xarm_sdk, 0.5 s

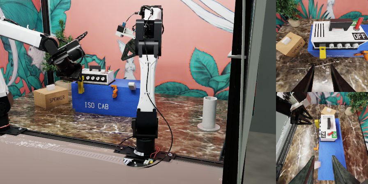R 349 -89 267, -6 71 -71, 100 9 1, 41. L 254 104 173, 77 7 -63, 8 -100 -2, 41. Camera -973 -642 518, 90 34 -27, 35 -94 0
right.set_servo_cartesian([349.1, -88.8, 266.7, 178.8, -45.1, 96.1])
right.set_gripper_position(377)
left.set_servo_cartesian([254.0, 103.5, 172.9, -178.5, -50.7, 3.2])
left.set_gripper_position(374)

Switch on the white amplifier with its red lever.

right.set_servo_cartesian([351.9, -87.8, 263.7, 178.9, -44.8, 96.1])
right.set_gripper_position(365)
left.set_servo_cartesian([253.9, 103.7, 172.8, -178.5, -50.7, 3.2])
left.set_gripper_position(383)
